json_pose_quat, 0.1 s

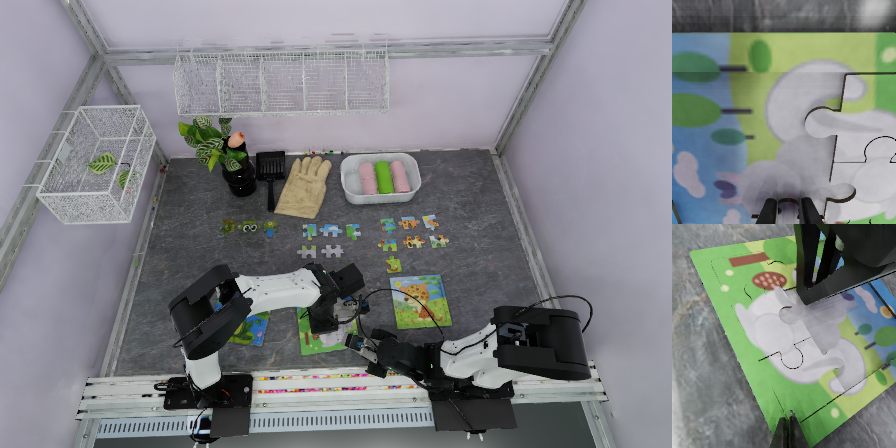R 98 -45 19, 43 67 -60, 90 -36 24, 0. L 159 37 16, 0 0 -100, -99 -12 0, 12. Camera -144 12 970, 53 -1 -85, -3 -100 0
{"right": {"position": [0.098, -0.045, 0.019], "rotation": [0.153, -0.711, -0.544, -0.418], "gripper": 0.000}, "left": {"position": [0.159, 0.037, 0.016], "rotation": [0.001, 0.748, -0.663, 0.000], "gripper": 0.012}}

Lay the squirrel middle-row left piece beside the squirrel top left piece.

{"right": {"position": [0.098, -0.047, 0.017], "rotation": [0.149, -0.714, -0.548, -0.410]}, "left": {"position": [0.159, 0.038, 0.029], "rotation": [-0.002, 0.748, -0.663, -0.002], "gripper": 0.000}}
